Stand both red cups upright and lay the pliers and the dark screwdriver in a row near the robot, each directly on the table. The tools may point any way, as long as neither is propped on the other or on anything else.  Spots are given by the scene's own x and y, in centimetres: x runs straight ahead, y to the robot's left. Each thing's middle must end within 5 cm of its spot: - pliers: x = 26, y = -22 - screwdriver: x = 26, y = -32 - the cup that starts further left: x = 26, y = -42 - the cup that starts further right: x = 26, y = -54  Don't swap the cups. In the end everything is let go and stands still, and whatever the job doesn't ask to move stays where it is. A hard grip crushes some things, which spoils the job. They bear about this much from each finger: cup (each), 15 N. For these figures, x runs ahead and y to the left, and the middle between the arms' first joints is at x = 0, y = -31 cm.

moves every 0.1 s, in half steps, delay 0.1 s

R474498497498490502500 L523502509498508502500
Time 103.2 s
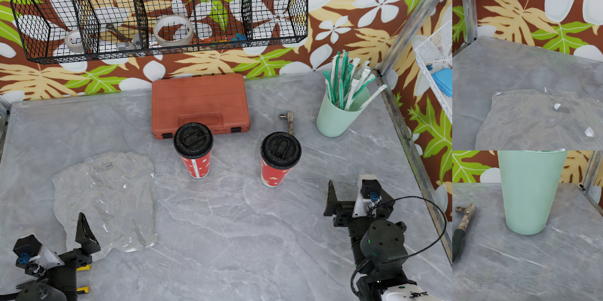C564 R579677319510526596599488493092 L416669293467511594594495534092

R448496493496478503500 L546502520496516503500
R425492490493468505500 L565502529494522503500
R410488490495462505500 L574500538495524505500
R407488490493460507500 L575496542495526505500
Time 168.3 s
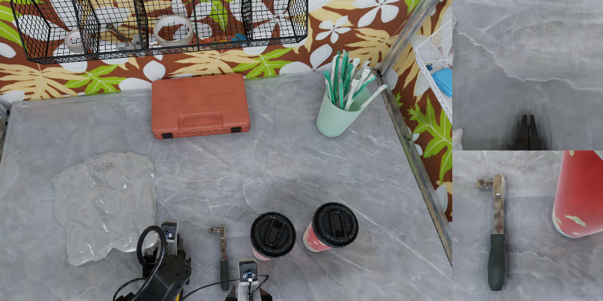C564 R516679262500578563600497504039 L473699289504562579599509487021

L534490518510510487490
L532494516507510489490
L530494514507510489490
L527494510505512491490
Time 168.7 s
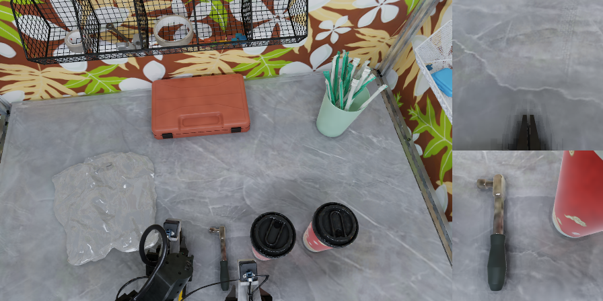C564 R516679262500578563600497504039 L475699291505560580599508487021

L523494507503512492490
L524494505503512492490
L522494503503510492490
L522496503501510492490
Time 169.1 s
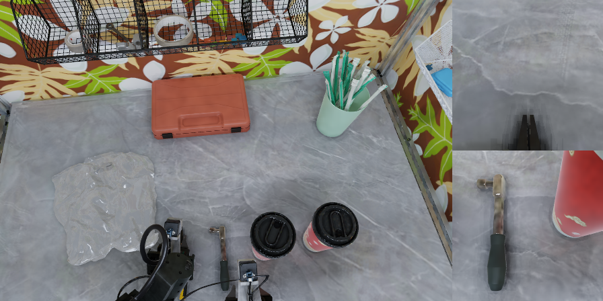C564 R516679262500578563600497504039 L475699291506559581599508487021

L518496502501508494490
L514496502501506494490
L510496503
L506496503
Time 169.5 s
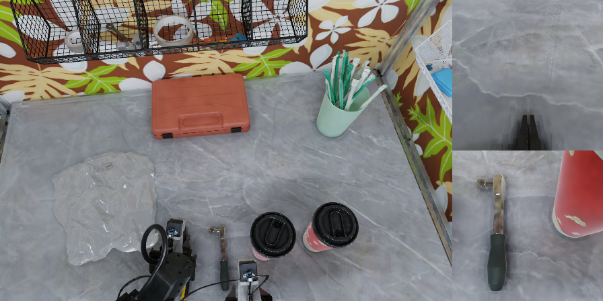C564 R516679262500578563600497504039 L477699291511559580598505483021

L502496502
L500496502
L500496502
L500496502
L498496502
L498496502
L498496502
hold
L500496502
hold
L500496502502500500520
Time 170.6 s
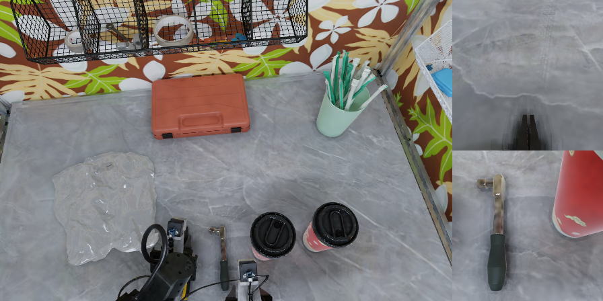C564 R516679262500578563600497504039 L478699291512559580598504482021

L500496502502500500520
L498498502502500500514
L496504498
L495506495
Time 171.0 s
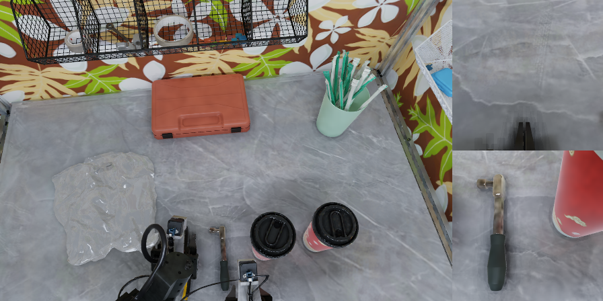C564 R516679262500578563600497504039 L479698292513557581598503482039

L495508493
L492488487
L490470481
L486454468
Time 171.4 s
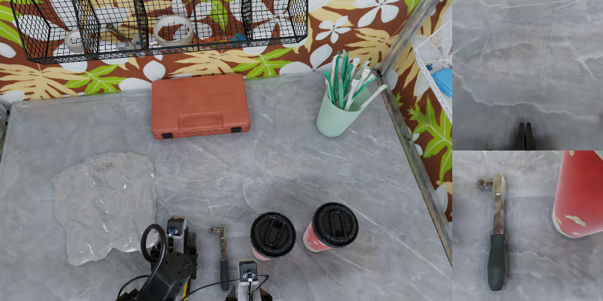C564 R516679262500578563600497504039 L479696292513556582598503483039

L483454458495500505500
L475472440491500507500
L467490429487500510500
L464510435485498510540
